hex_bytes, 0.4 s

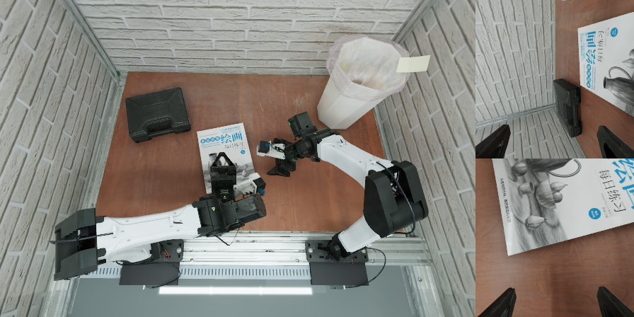R 131 775 307, -57 82 1, 5 2 100, 78. L -35 645 239, -9 35 93, -3 94 -35, 88. Camera 844, 1 92 38, 100 -2 0

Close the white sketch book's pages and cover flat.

8187F97F380080A7E72098017FF804800800800048
